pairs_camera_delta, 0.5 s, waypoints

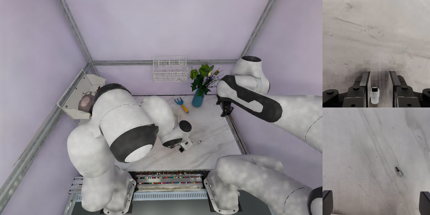R 357 12 732, 1 63 78, 0 78 -63, 85. L 101 275 896, -7 55 83, -78 49 -39, 20. Camera 893, 0 -63 -77

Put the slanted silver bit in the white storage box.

L: position x=-5 y=-6 z=+10 rotation rx=-1.0 ry=+0.5 rz=+0.2 grip=+1
